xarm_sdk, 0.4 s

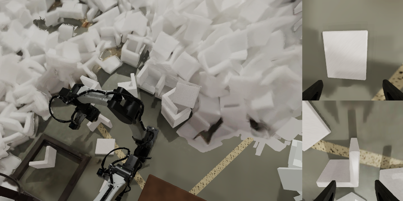R 311 -248 121, 0 0 -100, 99 -16 0, 61. L 30 -12 58, 22 12 -97, 3 -99 -12, 94. Camera -165 30 1133, 20 -43 -88, -91 -41 0
right.set_servo_cartesian([310.8, -247.6, 121.1, -180.0, 0.1, 80.7])
right.set_gripper_position(550)
left.set_servo_cartesian([29.5, -12.5, 58.3, -173.1, -13.1, 0.4])
left.set_gripper_position(850)

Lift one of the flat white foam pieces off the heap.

right.set_servo_cartesian([309.1, -247.9, 120.8, -179.6, 0.2, 80.7])
right.set_gripper_position(540)
left.set_servo_cartesian([31.9, -1.7, 56.4, -170.2, -14.8, -0.1])
